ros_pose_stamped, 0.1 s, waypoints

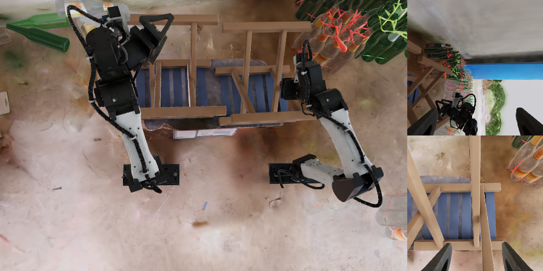R 286 -200 231, 54 4 -84, 5 -100 -1, 59. L 308 220 536, 69 -71 -15, 2 -18 98, 90. Camera -112 204 1290, 20 -9 -98, -2 -100 9
right_pose: {position: {x: 0.2861, y: -0.2000, z: 0.2313}, orientation: {x: -0.959, y: -0.023, z: -0.282, w: 0.012}}
right_gripper: {position: 0.0592}
left_pose: {position: {x: 0.3075, y: 0.2197, z: 0.5357}, orientation: {x: 0.716, y: 0.246, z: 0.281, w: 0.590}}
left_gripper: {position: 0.0900}

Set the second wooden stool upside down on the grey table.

right_pose: {position: {x: 0.2848, y: -0.2018, z: 0.2435}, orientation: {x: -0.956, y: -0.018, z: -0.293, w: 0.015}}
right_gripper: {position: 0.0602}
left_pose: {position: {x: 0.3076, y: 0.2198, z: 0.5357}, orientation: {x: 0.718, y: 0.239, z: 0.277, w: 0.591}}
left_gripper: {position: 0.0901}
